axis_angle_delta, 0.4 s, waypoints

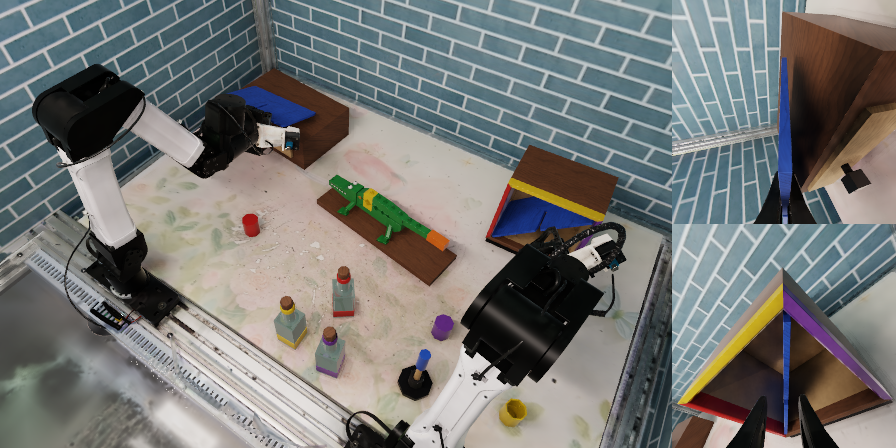R 478 -336 133, 98 16 -12, 3 -71 -70, 26. L 446 313 135, 93 21 -29, -29 -5 -96, 5. Camera -164 -296 817, 51 35 -78, 57 -82 0

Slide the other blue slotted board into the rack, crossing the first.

right position: 0.0 0.0 -0.3; rotation: 0.16 0.96 -0.24 0.5; gripper: 2.6
left position: 0.2 0.0 0.7; rotation: 0.00 -1.00 0.00 1.7; gripper: 0.0
